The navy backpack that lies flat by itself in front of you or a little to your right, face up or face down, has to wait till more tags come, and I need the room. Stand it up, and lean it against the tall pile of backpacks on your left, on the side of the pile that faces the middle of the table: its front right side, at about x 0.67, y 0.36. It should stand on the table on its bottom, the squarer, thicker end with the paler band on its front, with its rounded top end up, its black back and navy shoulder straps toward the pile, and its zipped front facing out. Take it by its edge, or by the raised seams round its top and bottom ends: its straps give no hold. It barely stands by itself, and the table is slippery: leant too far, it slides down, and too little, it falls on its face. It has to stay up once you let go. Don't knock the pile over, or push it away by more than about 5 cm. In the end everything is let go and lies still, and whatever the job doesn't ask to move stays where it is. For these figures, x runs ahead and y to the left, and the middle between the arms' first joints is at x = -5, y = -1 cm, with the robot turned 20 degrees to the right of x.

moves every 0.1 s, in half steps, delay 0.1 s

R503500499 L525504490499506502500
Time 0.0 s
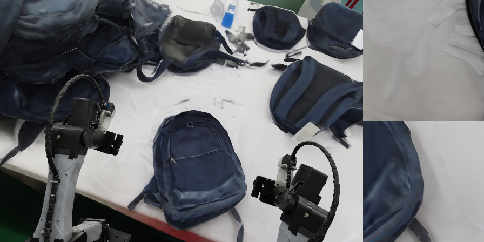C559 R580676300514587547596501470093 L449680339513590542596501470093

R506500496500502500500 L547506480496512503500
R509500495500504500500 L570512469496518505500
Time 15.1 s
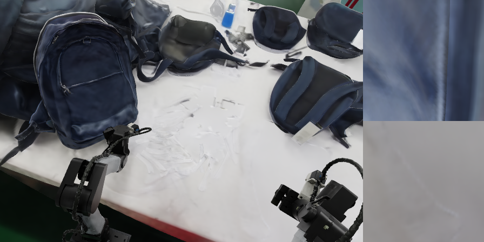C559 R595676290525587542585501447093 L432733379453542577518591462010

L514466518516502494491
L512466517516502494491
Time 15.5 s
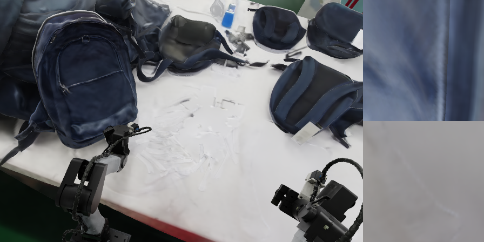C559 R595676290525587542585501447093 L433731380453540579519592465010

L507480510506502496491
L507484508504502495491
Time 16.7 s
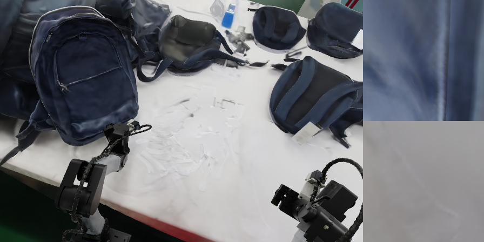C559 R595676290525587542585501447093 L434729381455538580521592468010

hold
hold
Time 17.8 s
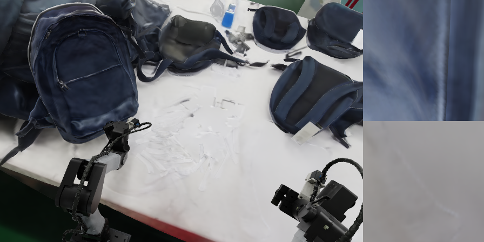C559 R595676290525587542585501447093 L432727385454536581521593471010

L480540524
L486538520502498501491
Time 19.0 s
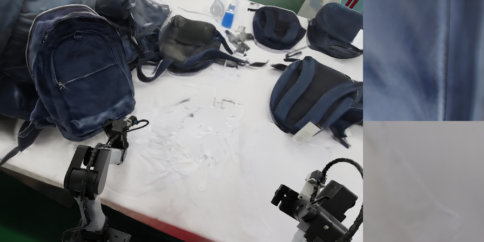C559 R595676290525587542585501447093 L429733390451533581522594475010

L490522502
L490524502
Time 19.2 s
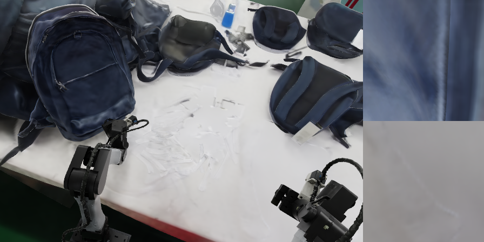C559 R595676290525587542585501447093 L429733390451532581522594475010

L491522500
L494514499
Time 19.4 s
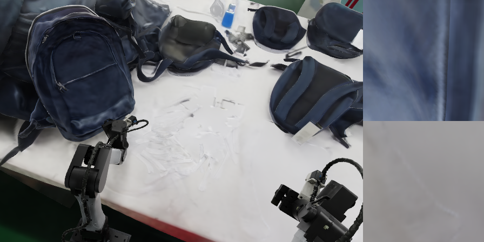C559 R595676290525587542585501447093 L429734391451532581522595476010

L495514496
L497512496
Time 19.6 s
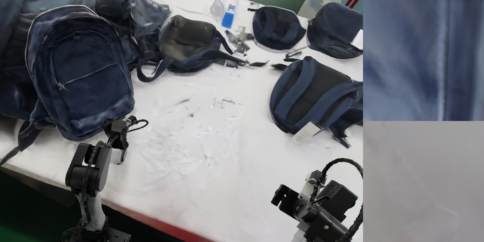C559 R595676290525587542585501447093 L428734391451531581521595477010

L498512495
L498512495
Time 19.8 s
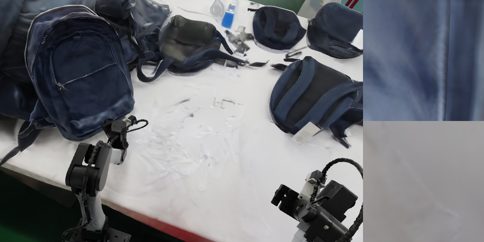C559 R595676290525587542585501447093 L428734391451531581521595477010

L500512496
L498512495
L500512496
L500512496
L500512496
L500510496
L500510496
L500510496
L499506497498500499491
L500502500
L500502500498500499514
hold
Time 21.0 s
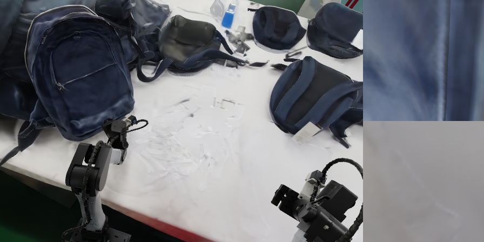C559 R595676290525587542585501447093 L428734391450531581521595477011

hold
L502508496496502500488
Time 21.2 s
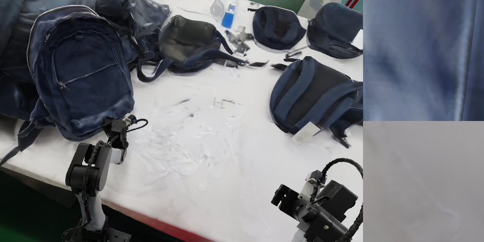C559 R595676290525587542585501447093 L428734391450530581522595478023

L504508497496502498487
L503506499498502499491
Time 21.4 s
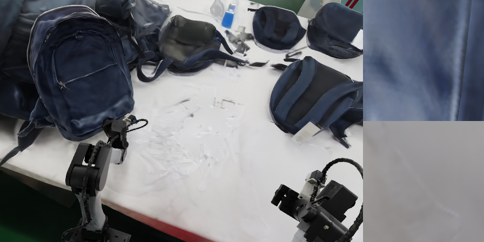C559 R595676290525587542585501447093 L428735391450531580521595476012

hold
hold
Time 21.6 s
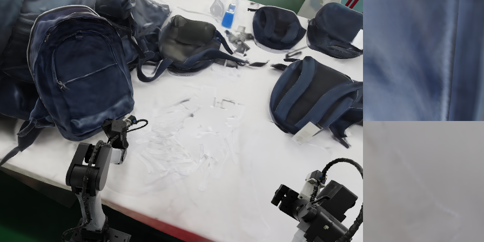C559 R595676290525587542585501447093 L428735391450531580521595476012

hold
L503498499500502500530
L503498499500502500530
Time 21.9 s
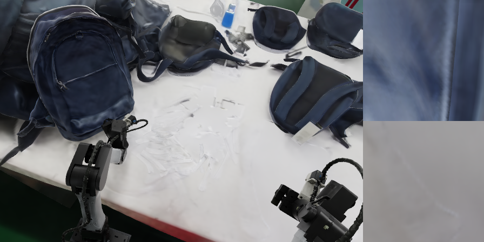C559 R595676290525587542585501447093 L428734391450530581522595478023

L504504497498502499519
L503514495493502501500
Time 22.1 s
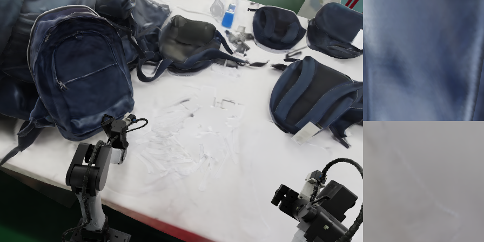C559 R595676290525587542585501447093 L428733392450529581522595480041

L503514495493502501500
L503514495493502501500
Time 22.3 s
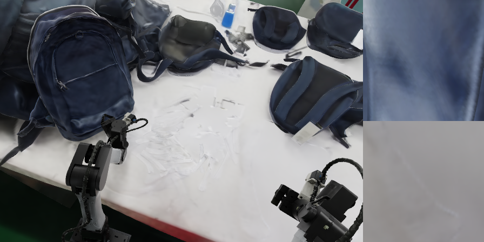C559 R595676290525587542585501447093 L428733392450529581522595480041

L515504472493502501500
L529492447493500501500
L540478428493500501500
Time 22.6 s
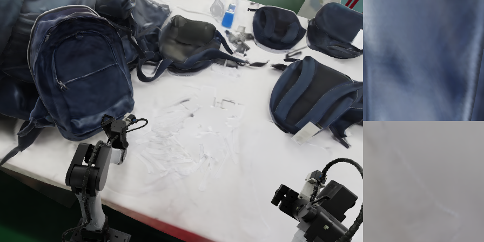C559 R595676290525587542585501447093 L428733389450530581522595478042

L546464425
L538464432
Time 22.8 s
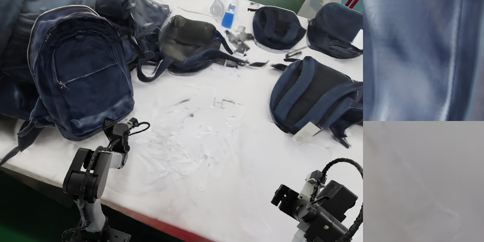C559 R595676290525587542585501447093 L433729384451530582522595478042

L520484448495496502500
L523482438492494503500
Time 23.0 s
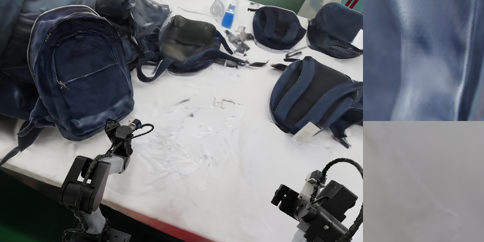C559 R595676290525587542585501447093 L436724381452529583523595480042

L532470422492496503500
L528474431492496503500
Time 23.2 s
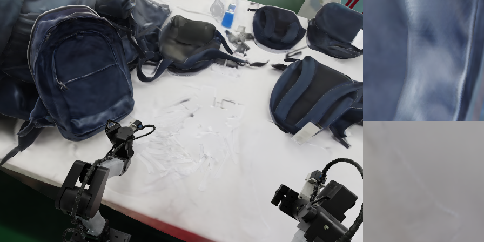C559 R595676290525587542585501447093 L438722376452530582522595479042

L512486455494496504500
L493514477491494505500
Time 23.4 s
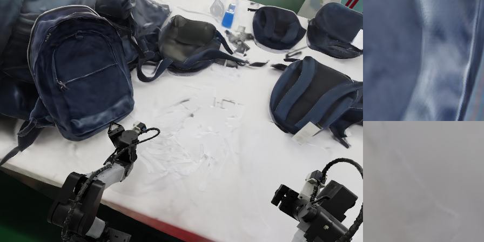C559 R595676290525587542585501447093 L442717373453528584523595482042

L488530483489494506500
L491526487491496505500
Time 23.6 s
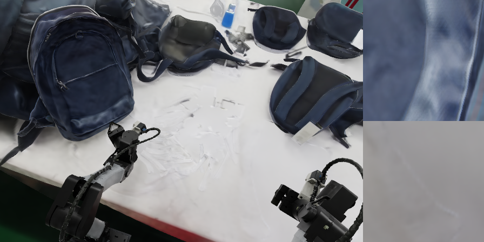C559 R595676290525587542585501447093 L441717373452529583523595480042

L493524488491496505500
L494520489491496505500
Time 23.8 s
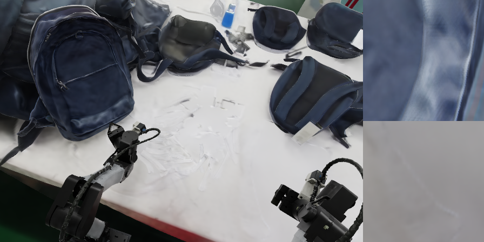C559 R595676290525587542585501447093 L441718372451530582522595479042

L498514495495498502500
L499510497
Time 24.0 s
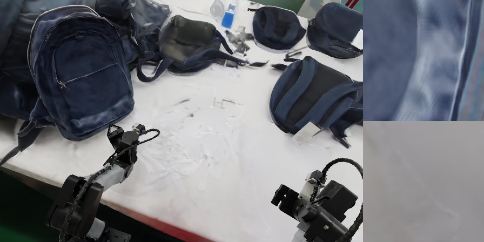C559 R595676290525587542585501447093 L440719371450530581522595478042

L503508499
L503504499
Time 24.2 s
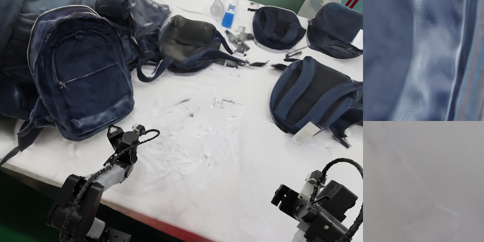C559 R595676290525587542585501447093 L440720371450531581522595477042

hold
hold
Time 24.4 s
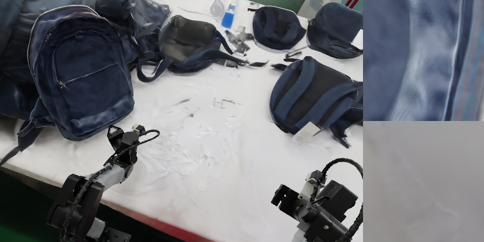C559 R595676290525587542585501447093 L440720371450531581522595477042

hold
hold
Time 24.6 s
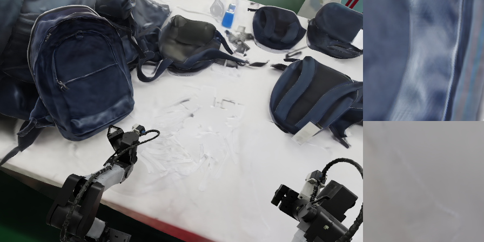C559 R595676290525587542585501447093 L440720371450531581522595477042

hold
hold
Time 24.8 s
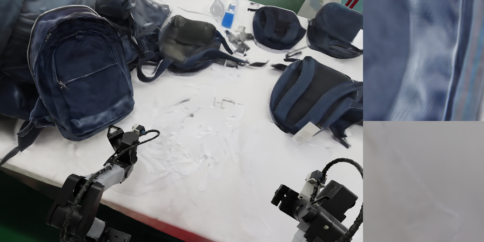C559 R595676290525587542585501447093 L440720371450531581522595477042

hold
hold
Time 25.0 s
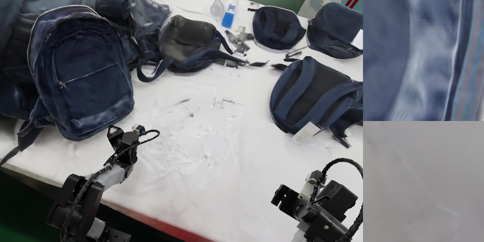C559 R595676290525587542585501447093 L440720371450531581522595477042

hold
hold
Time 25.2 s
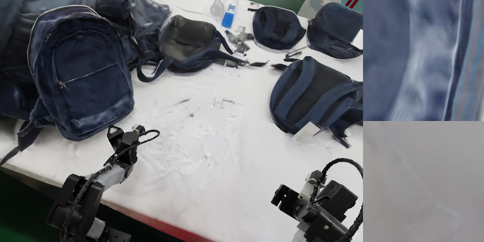C559 R595676290525587542585501447093 L440721371450531581522595477042

hold
hold
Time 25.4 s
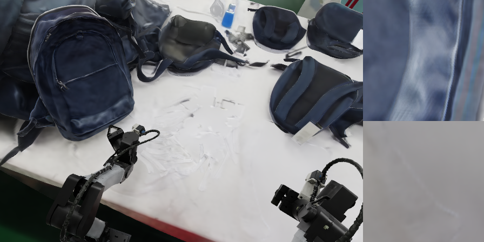C559 R595676290525587542585501447093 L440721371450531581522595477042

done
